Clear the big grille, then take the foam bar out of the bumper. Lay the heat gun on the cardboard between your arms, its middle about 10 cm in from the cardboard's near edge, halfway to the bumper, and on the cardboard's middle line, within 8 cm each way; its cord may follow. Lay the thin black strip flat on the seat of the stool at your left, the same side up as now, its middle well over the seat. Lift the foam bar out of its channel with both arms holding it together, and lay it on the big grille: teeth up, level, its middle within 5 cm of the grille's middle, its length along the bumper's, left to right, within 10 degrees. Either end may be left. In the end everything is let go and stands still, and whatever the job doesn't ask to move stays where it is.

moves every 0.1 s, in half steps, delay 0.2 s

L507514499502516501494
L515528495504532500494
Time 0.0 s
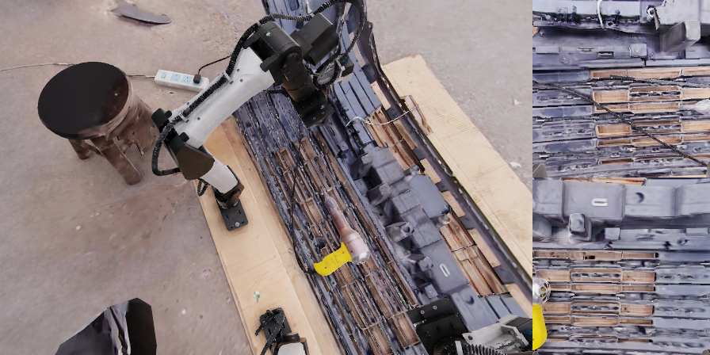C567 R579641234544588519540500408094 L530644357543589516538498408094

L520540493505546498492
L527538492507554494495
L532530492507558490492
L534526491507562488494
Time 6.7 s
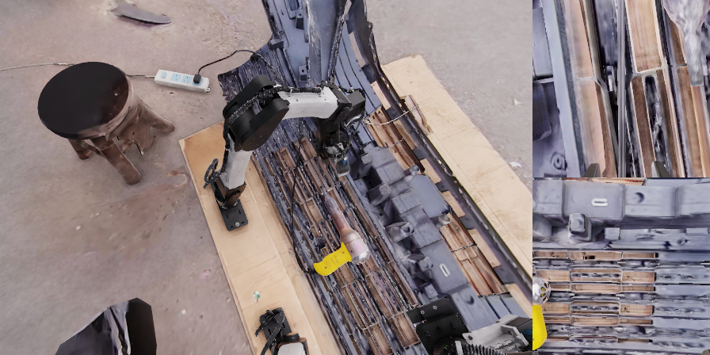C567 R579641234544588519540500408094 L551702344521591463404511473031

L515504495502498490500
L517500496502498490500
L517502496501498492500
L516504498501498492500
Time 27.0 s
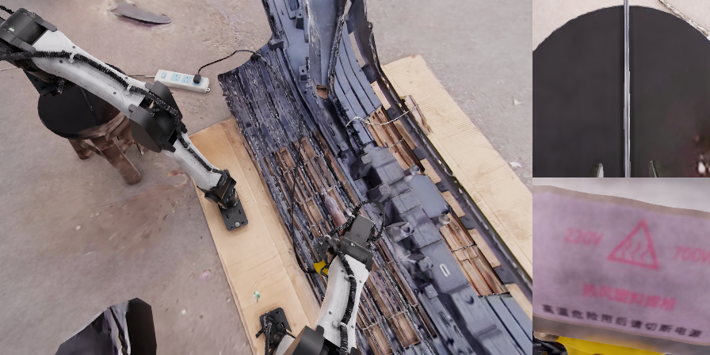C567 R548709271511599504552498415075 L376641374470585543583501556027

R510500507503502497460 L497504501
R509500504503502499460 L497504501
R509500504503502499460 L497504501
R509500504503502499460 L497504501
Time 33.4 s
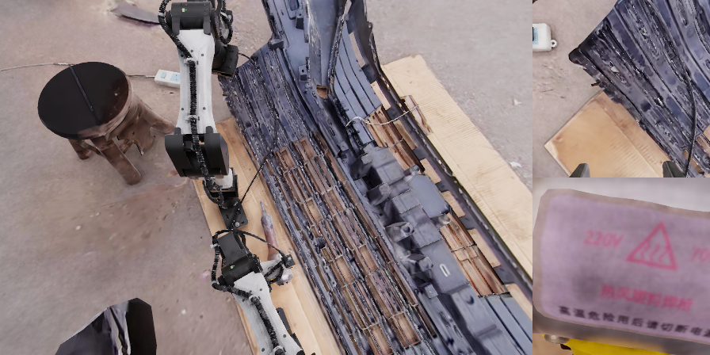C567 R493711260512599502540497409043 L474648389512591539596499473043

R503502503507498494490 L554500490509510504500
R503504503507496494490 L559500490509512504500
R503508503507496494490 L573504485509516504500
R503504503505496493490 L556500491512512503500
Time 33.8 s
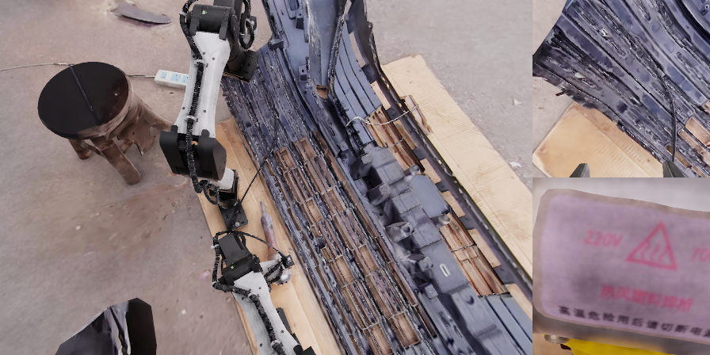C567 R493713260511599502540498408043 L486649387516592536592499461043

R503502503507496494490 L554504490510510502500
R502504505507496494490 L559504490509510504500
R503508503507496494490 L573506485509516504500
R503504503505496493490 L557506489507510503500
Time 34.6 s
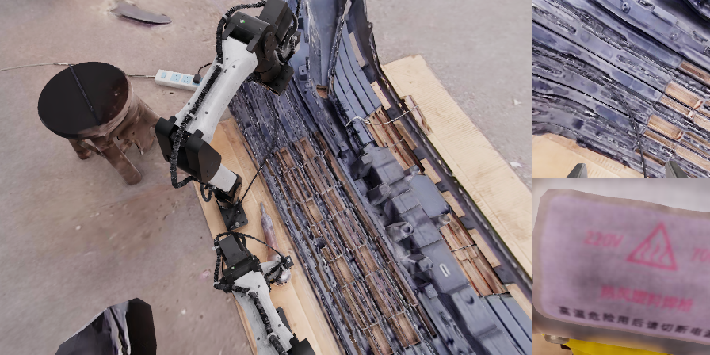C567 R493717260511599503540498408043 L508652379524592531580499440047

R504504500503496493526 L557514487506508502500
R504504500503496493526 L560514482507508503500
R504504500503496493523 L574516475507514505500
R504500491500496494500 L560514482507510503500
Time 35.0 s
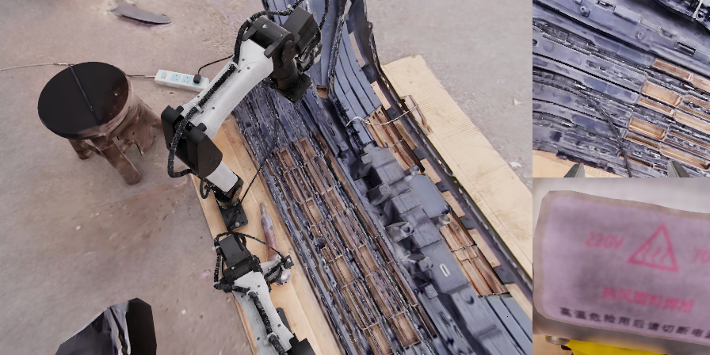C567 R493717261512599504540499408055 L519654375526593526572499431049

R504476486 L557512483507506503505
R503454488 L561506480508506501505
R505432489 L572508469508512501500
R501430492 L561502480509508499500
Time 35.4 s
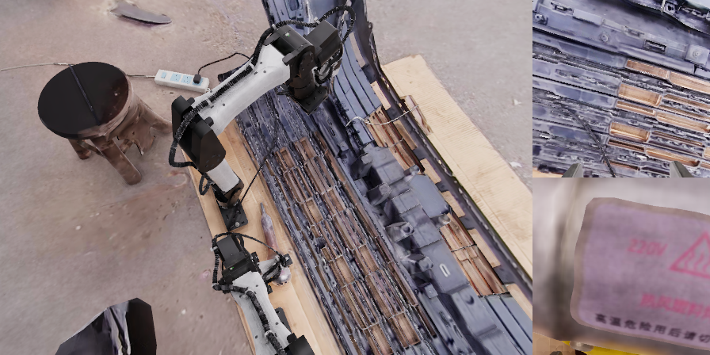C567 R493717262514599506541500409067 L529658369526594521564500423052

R504418491 L561496480510506498500
R510412482493500497500 L566494478510506498500
R512398481493500497500 L577498467510510498500
R515412480493500497500 L562498476507508499500
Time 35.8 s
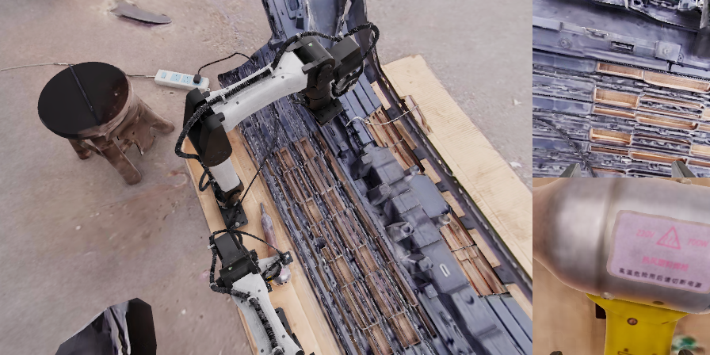C567 R492709263513599508541502409067 L538662362524596516557500418053

R539424475493500497500 L560498476507506499507
R560432471492500494500 L566498473508508497507
R574428475492498494500 L574502459507512499500
R556434480493494495500 L560502467507510499500
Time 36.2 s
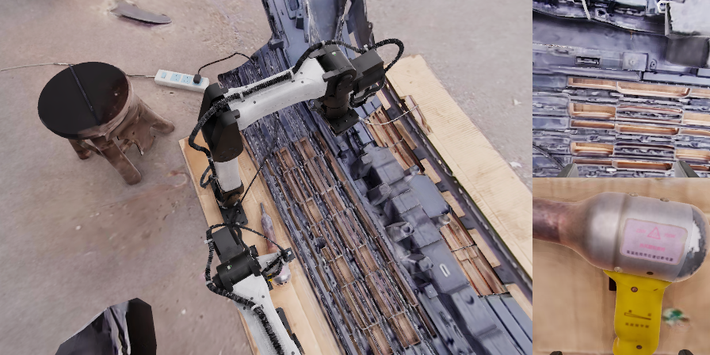C567 R494698264513599508539502408067 L548664356524596513549500413058

R562448481493490495500 L560504471507508499500
R574460479493490495500 L564506471505508498500
R590462482495490496500 L577510461505512498500
R568466483497488497500 L560510467504510500500
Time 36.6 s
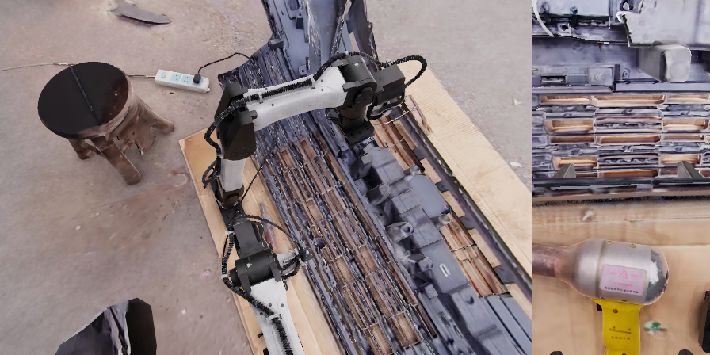C567 R504692264516599507536501407067 L558666349523597510541499409060

R563468485497484497500 L545524480505504498500
R566468487496484498500 L537534494506500496500
R583464489499486497500 L540546497506500496500
R560464493501486498500 L532548496
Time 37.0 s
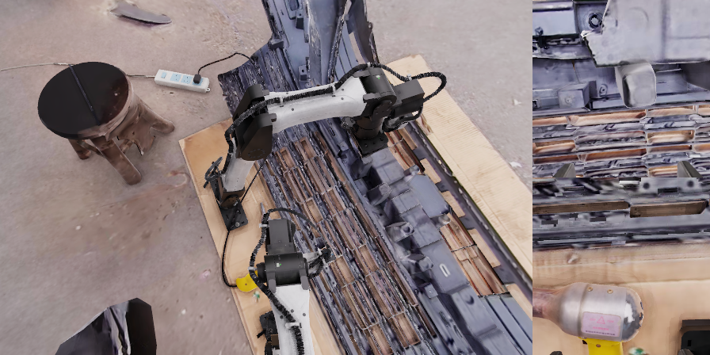C567 R517690264518598506534500406067 L566670344523597508535500406060

R555462497503482499500 L523536497
R560462502503482499500 L514518497505498498500
R578460505505486498500 L510506498506498496500
R555468508504484500500 L507506499505498498500
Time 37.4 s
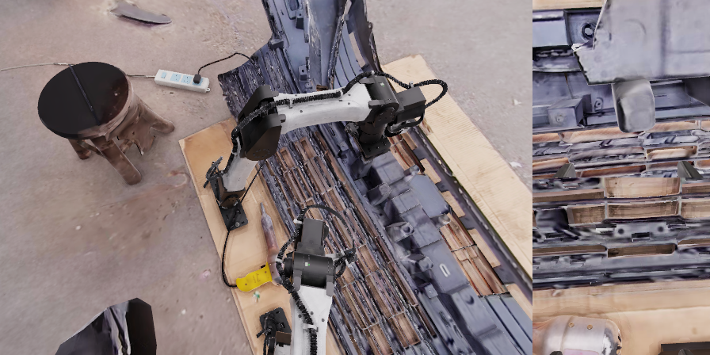C567 R529688262519598504533497406067 L569675344523597508534500406060

R553472514504482500500 L503506497504498500500
R560472517506484500500 L503506497506498500500
R578466520509488499500 L503506497506498500500
R558468522511488500500 L503506497504498500500
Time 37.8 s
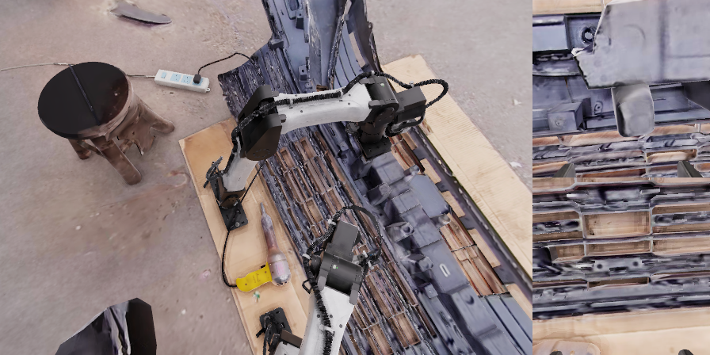C567 R540686261521598502533495406067 L570675345523597508534499406060

R556468526511484500500 L503506497
R563468526511484500500 L503506497504498500500
R580466527511488500500 L503506497506498500500
R561470526512488498500 L503506497506498500500
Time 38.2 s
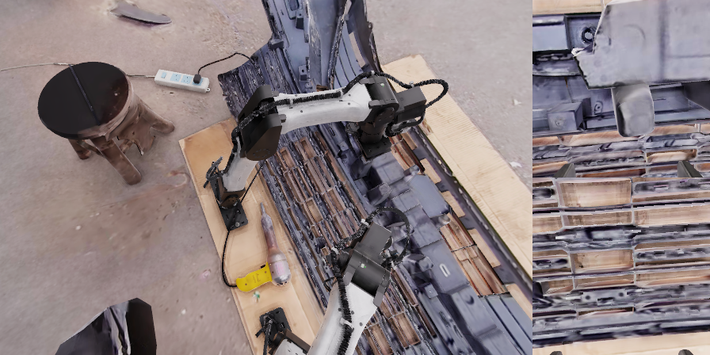C567 R550684260522598501532494406067 L570675345523597508534499406060

R560470528513486499500 L503506497
R565468525513486499500 L503506499
R584464527514490497500 L502506501
R565470525512490497500 L502506501
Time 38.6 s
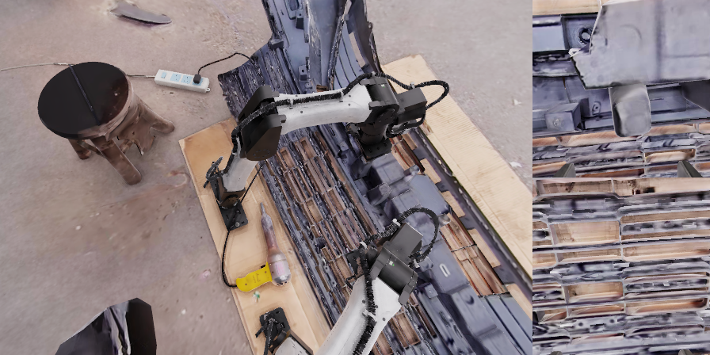C567 R563682261522598501532494406067 L570675344524597508533499406060

R563470526512488497500 L502506501
R569468527512488497500 L502506501
R587464526512490497500 L499504502
R566468524512490497500
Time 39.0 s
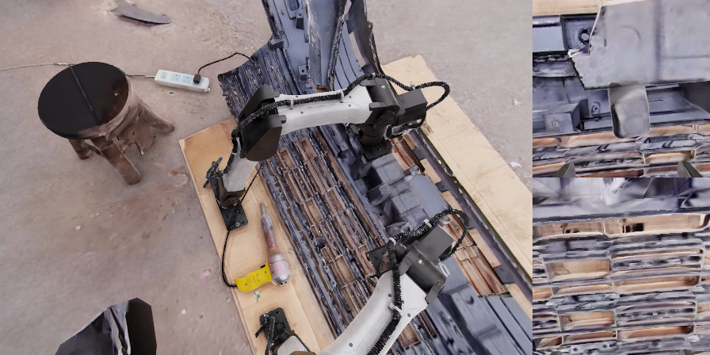C567 R574681262523597502532494405067 L571676344524597508534500406060

R564472523512490497500
R564474523512490497500
R575474523512490497500
R565478521512490498500
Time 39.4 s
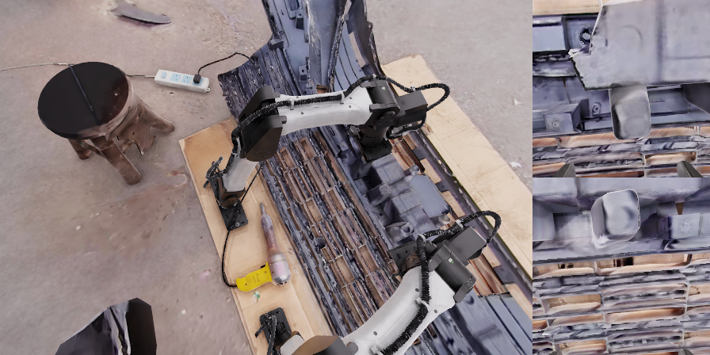C567 R586679263525597503531495405067 L571676344523597509534501406060

R545490521512490498500
R529500523512490498500
R522506525512490498500
R522506525512492498500
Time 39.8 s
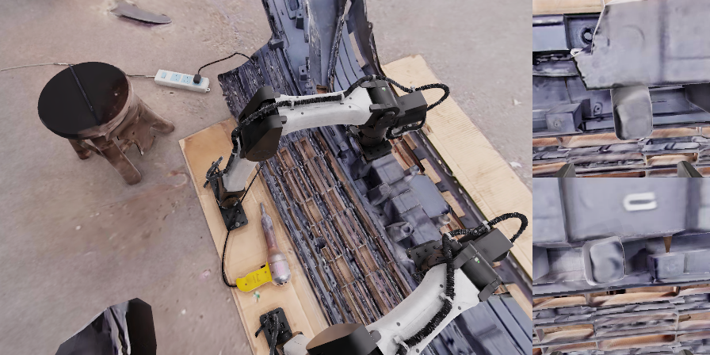C567 R595679263526597503531495405067 L570676344523597510535501406060

R519508521511492500500
R518508519509492499500
R516508518509492499500
R516508520509492499500
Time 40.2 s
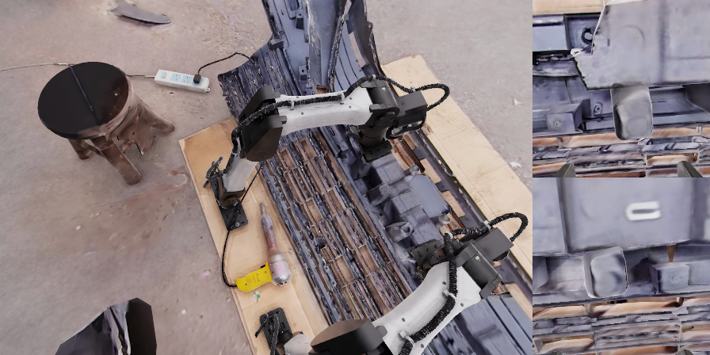C567 R598681264526597503532495405067 L570676344523597510535502406060

R515510517511494500500
R509506515511494500500
R505504513508494501500
R503500514508492501500
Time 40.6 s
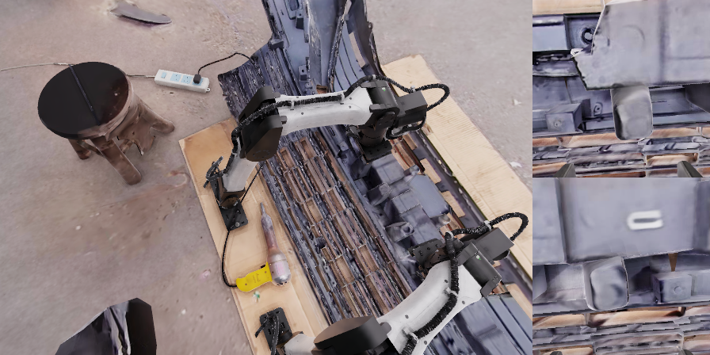C567 R600683265527596504532495405067 L570676344523597510535502406060

R501500513508492501500
R500500515508492501500
R501500513507492503500
R499500513507492503500
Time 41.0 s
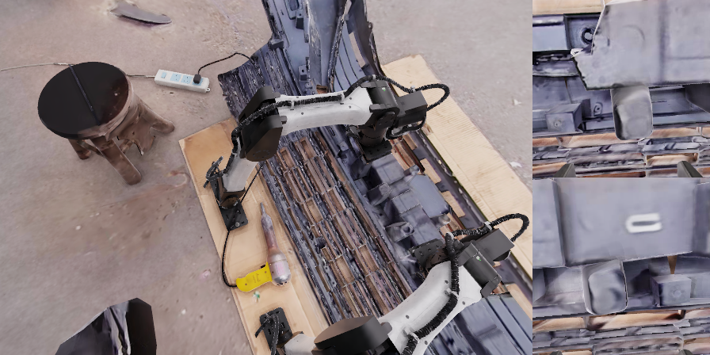C567 R600683265527596504532495405067 L570676344523597510535502406060

R498500514507492503500
R498500514507492503500
R499498513507494503500
R499498513507494503500
R498500514507492503500
R498500514509492504500
R498500514509492504500
R499500513507494503500
R499498513507494503500
R499498513507494503500
R499498513507494503500
R499500513507494503500
R499498513507494503500
R499498513507494503500
R498498514509494504500
R498498514509494504500
R498498514507494503500
R499498513507494503500
R507522518509492504496 L506524500
R511546524511490505500 L511548500499498497500
R512544523511490505500 L511544500
R514548523512490503500 L517540501
R517536527513490499500 L526532505500498494500
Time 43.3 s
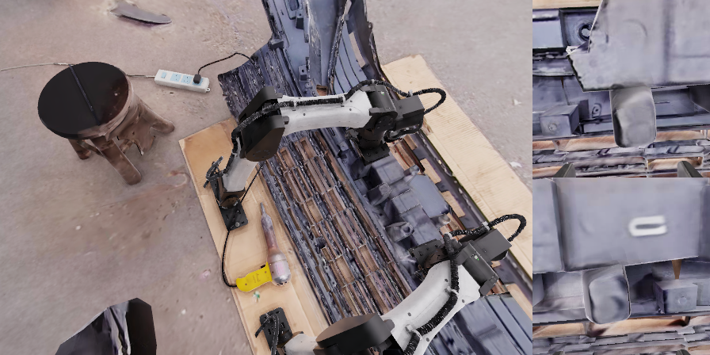C567 R601687265526596504533496406064 L570681344521597510535502406060

R519534527513490499500 L524538504
R515528526513490501500 L519534501
R514524523511492500500 L516538503
R511520520511492500500 L514538502
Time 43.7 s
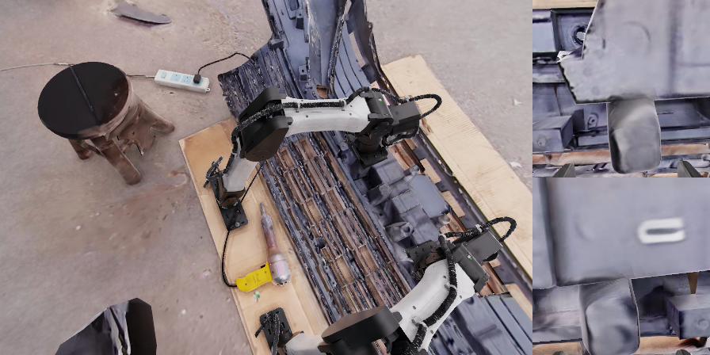C567 R603694267525597506534497406064 L572685344524597510535501406060

R509520519511492500500 L514538502
R506516518510492502500 L510532502
R506516516508492501500 L510532502
R506516516508494501500 L510532502
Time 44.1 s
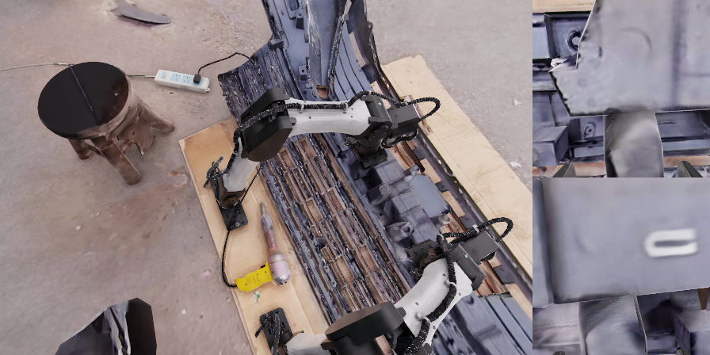C567 R604697268526596507534497406064 L573688344524596510536501407060

R506518516508494501500 L510536502
R505518515507494503500 L508536501
R503512514507494503460 L506530502499498502460
R503506514508494501460 L506524502499498502460
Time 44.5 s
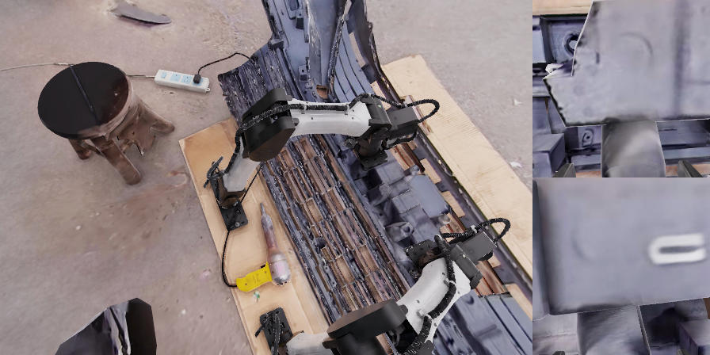C567 R605699268526596507534497406064 L574690344525596511536501407060

R502504510508494501460 L506520502499498502460
R505502504504494500460 L501518509503498503465
R505502504504494500460 L501518509502498505465
R505502504504494500460 L501518507503498503465
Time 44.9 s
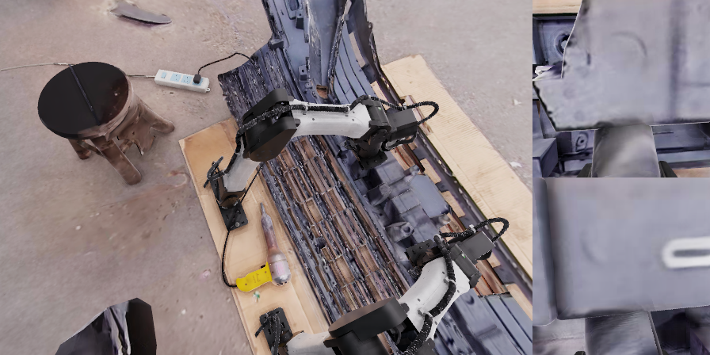C567 R604701269525596509535500406041 L574692344525596509535500406036

R505504504504494500490 L501518507
R505504504504494500490 L501518507
R505502504504494500490 L501518509
R505502504504496500490 L501518507
R504502506504494500490 L501518507
R505502504504494500490 L501518509
R505502504504494500490 L501518509
R505502504504496500490 L501520507
R504504506504496500490 L501518507
R505502504504494500490 L501518509
R505504504504496500490 L501518509
R505502504504496500490 L501518507
R505502504504494500490 L501518507
R505504504504494500490 L501518507
R505502504504496500490 L501518507
R505502504504496500490 L501518507
R505502504504496500490 L501518509
R505504504504496500490 L501518509
R505502504504494500490 L501518507
R505502504504496500490 L501518507
R502470505504496500490 L500486506
R502438505504496500490 L498452504
R498400506504496500490 L495412502
R493366506503496499490 L493380501
R466376508 L468392504
R429400503500498500490 L438420504
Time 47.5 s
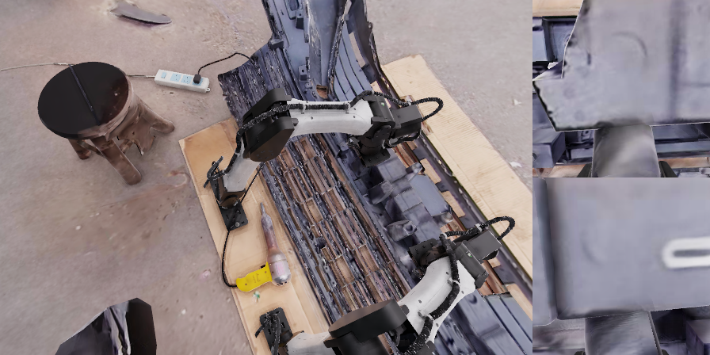C567 R604697270524597510536501407041 L574687344524596510536501407036

R407424500497498501490 L416444504498502506490
R394434510 L402452506
R393446516500498494490 L401464514
R393458516501498492490 L401478514499502497490
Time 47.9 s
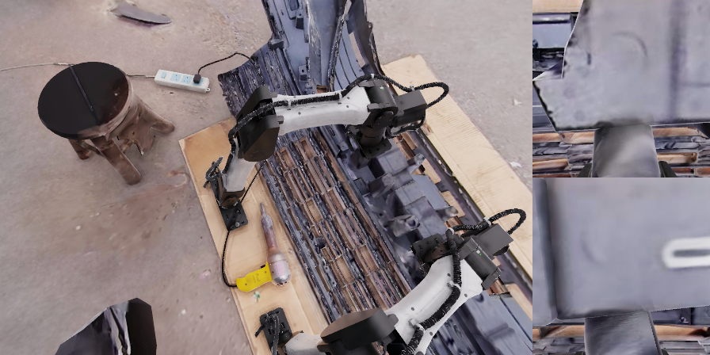C567 R599685271523597512537502407041 L568674344524596512537502407036

R420464510501500492490 L431484510
R428462511501500487490 L436484512500502494490
R429462514501500487490 L437484515501502492490
R415464516502500486490 L421484517500502489490
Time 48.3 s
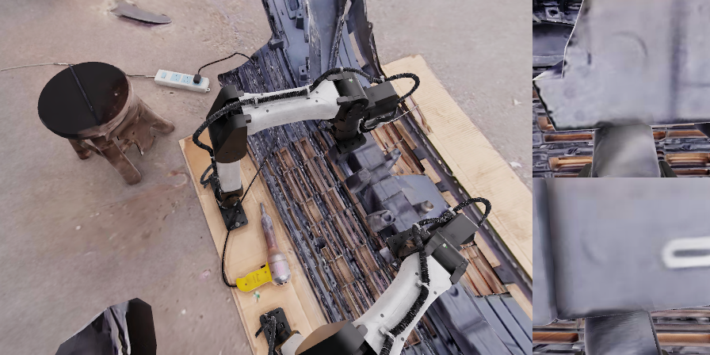C567 R585684273521597512538503408041 L553672347522597512539503408036

R435460514504500486490 L444478513503504488490
R436462512504500484490 L447478512503506488490
R433466511504502486490 L444482513501506487490
R417470513503500488490 L429488514500506489490
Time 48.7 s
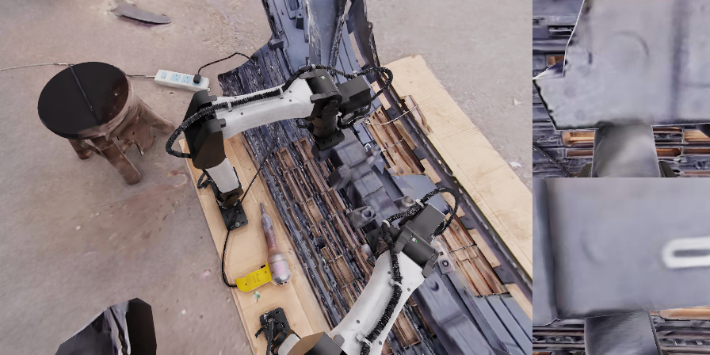C567 R573683276522597512539502408041 L539672349521597513541503409036

R434468511504500486490 L445484512500506489490
R436474508503500488490 L449486509502506490490
R430484505503502488490 L442496508500506489490
R421492508502500490490 L429504509499506491490
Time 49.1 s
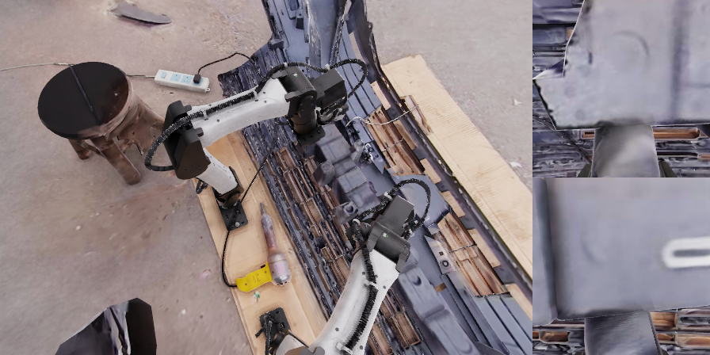C567 R563683279524596513540502408041 L529672352523596514541503409036

R427510508503500488490 L433518509500506489490
R441524506503500488490 L447532508500508489490
R461524501503502488490 L468534504500508489490
R475530502503504488490 L484540506501510487490
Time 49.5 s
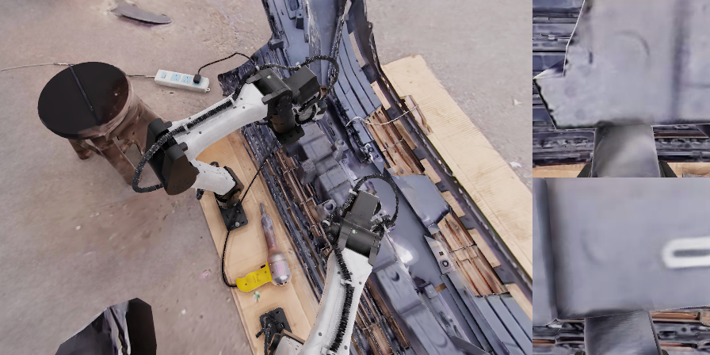C567 R549686282524596513541502409041 L515675354522596514543503410036

R485536505504504486490 L492546508503510484490
R492524503504504486490 L500534506503510484490
R500518504505504487490 L508524508502508486490
R511512509505504487490 L519516510504510484490
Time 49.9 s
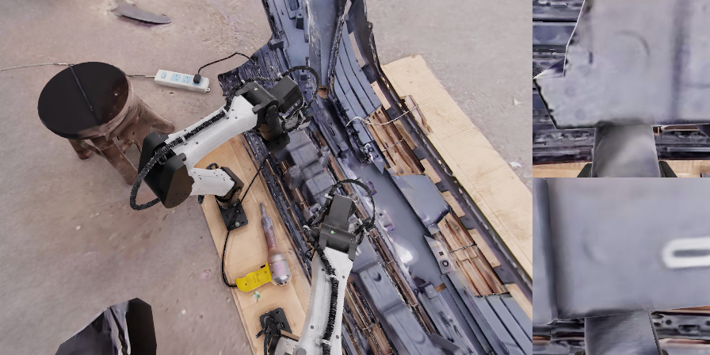C567 R542695281524596512541501409041 L508685354522597513543502410036

R512516507505502489490 L518522508504508486490
R508520506504502491490 L515524506503508488490
R508508508504502491490 L513510505503508488490
R505502504503502493490 L509506504501508492490
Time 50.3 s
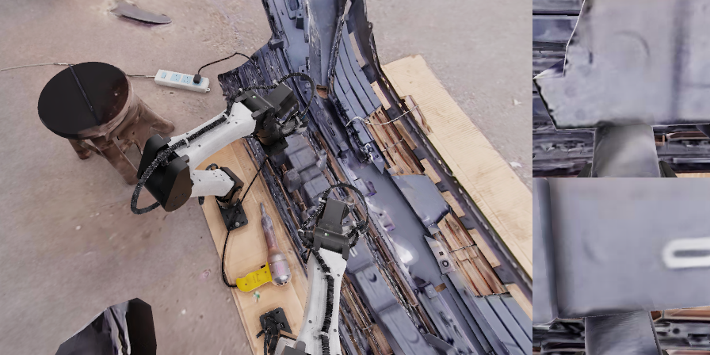C567 R542700282526596513541501409041 L508691354524596513542501409036

R505494504500502494524 L509500504500506494529
R505494504500502494524 L507500503500506494529
R505494504500502494522 L507500503500506494525
R503494503 L506498500500506496500
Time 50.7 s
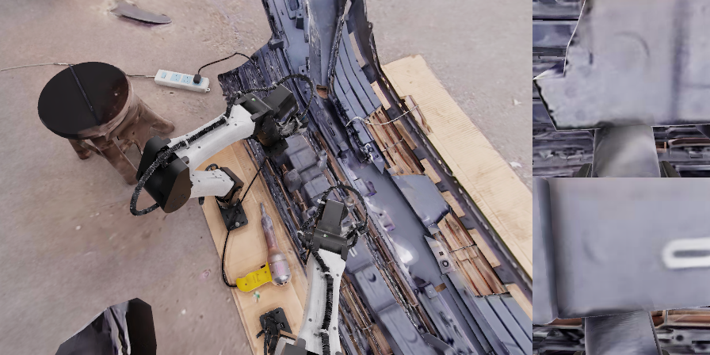C567 R543701282527595513540501409052 L508692354526596514542502409050

R501494503 L506498500498504495500
R499494502 L506498500498504495500
R499494502 L506498500498504495500
R489462495 L495464496498504495500
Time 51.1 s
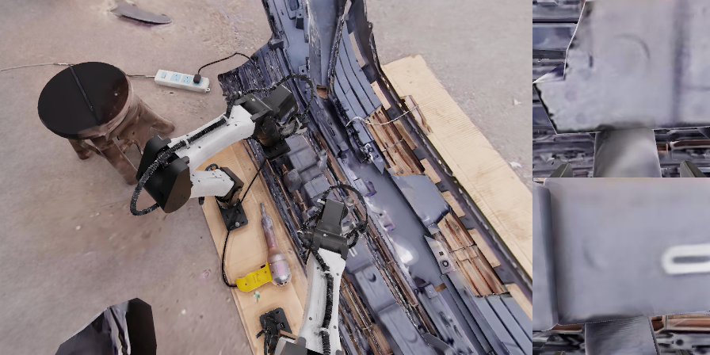C567 R543702282528595514540501408063 L508692355526596514541502409063

R478428491 L484432491498504495500
R471384486502500496500 L479388487499504493500
R472344484505502493500 L479356483499506491500
R483336480506504492500 L483356478499506491500
R489350469501504492500 L485372474493506495500
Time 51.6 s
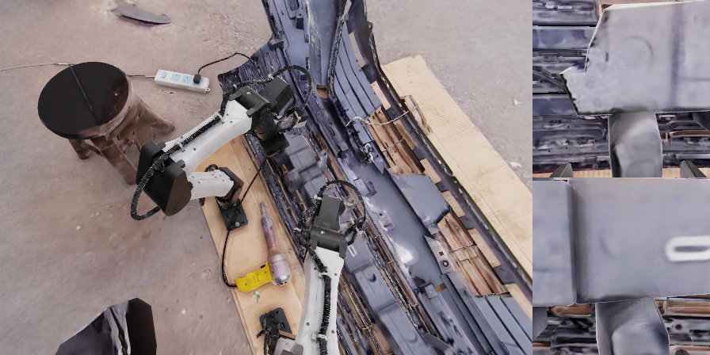C567 R541694283529595515542501409063 L507682356528595516542503409063

R490404461493506495500 L486422472490506498500
R491446459491504496500 L487464475488506502500
R490472463492504499500 L489496476488506503500
R492474473 L494498482488506502500
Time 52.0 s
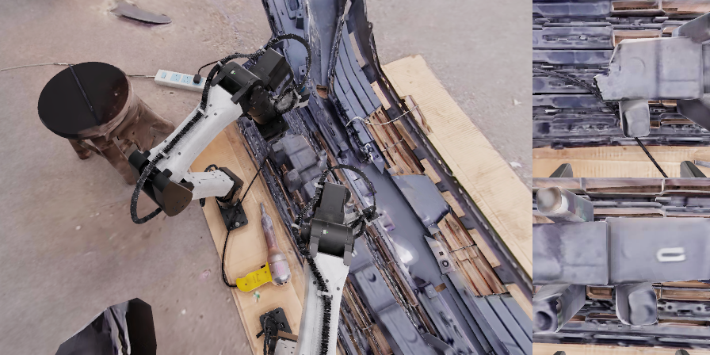C567 R540675284532593519541504409063 L507663355533592520542505409063

R493472480 L498496488492504499500
R494472484 L500494489492504499500
R495472487 L501492492494504498500
R495470487 L501492492494504498500
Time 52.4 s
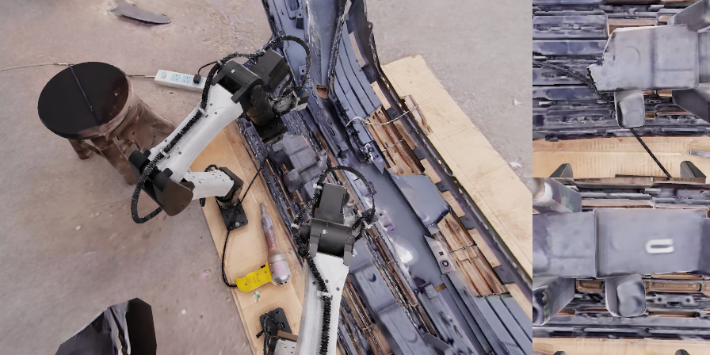C567 R540676282532594515541501409063 L505664354531594517541504409063

R495470487 L501492492494504498500
R495470487 L501492492494504498500
R495470487 L501492492494504498500
R495470487 L501492492494504498500
R496472490 L501492492494504498500
R498478490 L502492494494504498500
R498490495 L502492496
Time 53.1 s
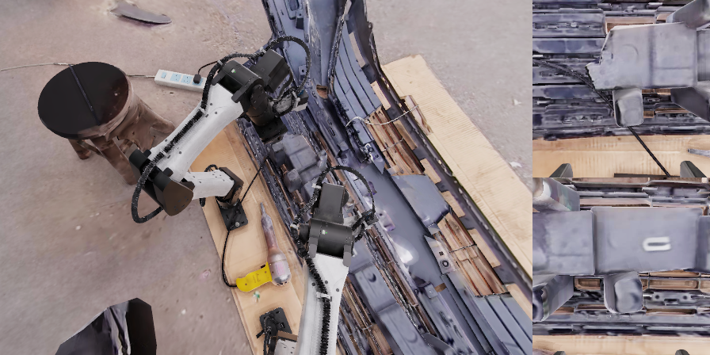C567 R539674281532594515541500409063 L505664353530594516541502409063

R499498497 L503494499
L501496498
L503494499
L502494501
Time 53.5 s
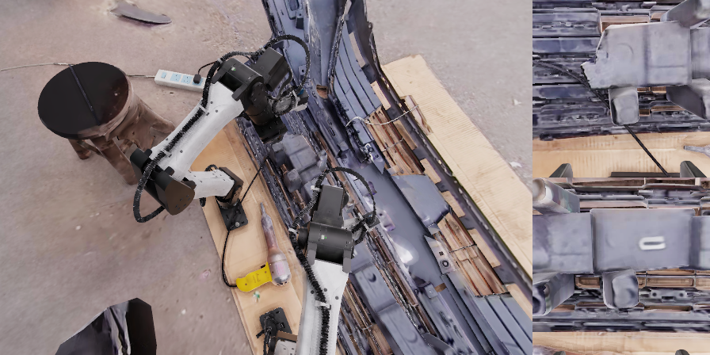C567 R539672280533593516540501408063 L505664353531594514540500408063

L502494501
L502496501
L502496501
L502496501
L502496501
L502496501
L502496501
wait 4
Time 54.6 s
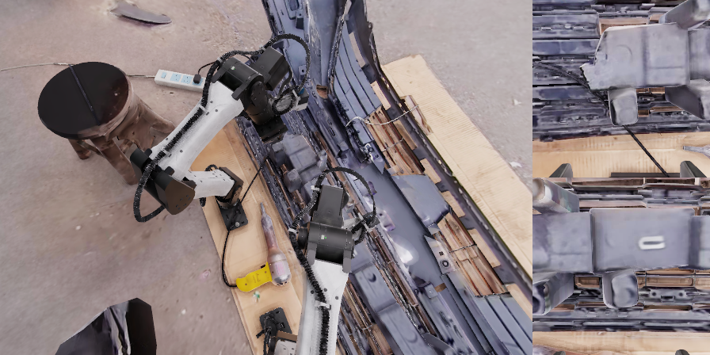C567 R539672280533593515540501408063 L506663353531594514539500408063

hold
hold
hold
hold
